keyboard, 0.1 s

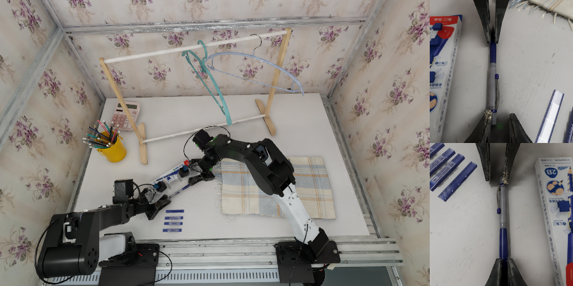R -116 908 396, -59 72 -38, -56 -1 83, 8. L -209 909 324, 67 63 40, 54 -3 -84, 21. Camera 923, -2 84 54, 100 2 0

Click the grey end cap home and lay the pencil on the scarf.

R> x8 L> a1 r2 s1
